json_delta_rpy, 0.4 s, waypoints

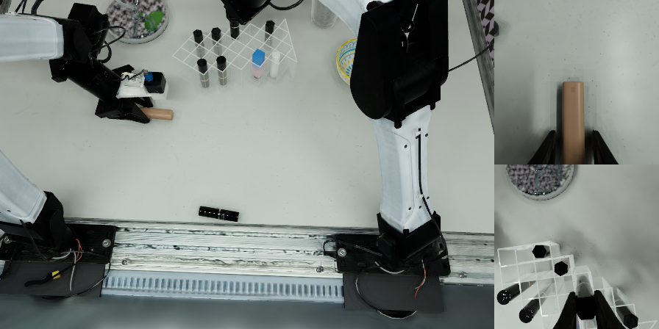R 443 -1 124, 30 37 -88, 77 -64 -1, 19. L 274 181 16, -3 -50 -87, -100 6 0, 36. Camera -118 -41 699, 38 1 -92, 4 -100 1

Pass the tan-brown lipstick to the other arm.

{"right": {"position": {"x": 1.0, "y": 1.0, "z": -1.1}, "rotation": {"roll": 0.2, "pitch": -0.4, "yaw": 0.0}, "grip": 0.06}, "left": {"position": {"x": 0.0, "y": 0.1, "z": 0.1}}}
